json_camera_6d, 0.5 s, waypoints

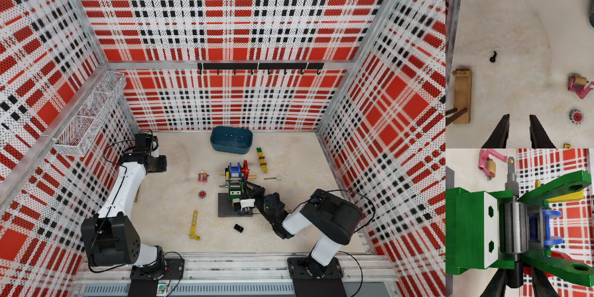R 104 169 880, -52 -51 68, 0 -80 -60, 26. L -279 74 850, -5 14 99, 100 -7 6, 22. Camera 895, 0 -64 -77
{"right": {"position": [0.104, 0.169, 0.880], "rotation": [-0.854, 0.312, -0.415, 0.000, -0.799, -0.601], "gripper": 0.026}, "left": {"position": [-0.279, 0.074, 0.850], "rotation": [-0.073, -0.988, 0.135, 0.996, -0.065, 0.060], "gripper": 0.022}}

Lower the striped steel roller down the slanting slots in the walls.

{"right": {"position": [0.116, 0.191, 0.864], "rotation": [-0.858, 0.308, -0.411, -0.012, -0.812, -0.584], "gripper": 0.021}, "left": {"position": [-0.278, 0.074, 0.850], "rotation": [-0.072, -0.988, 0.135, 0.996, -0.065, 0.058], "gripper": 0.022}}
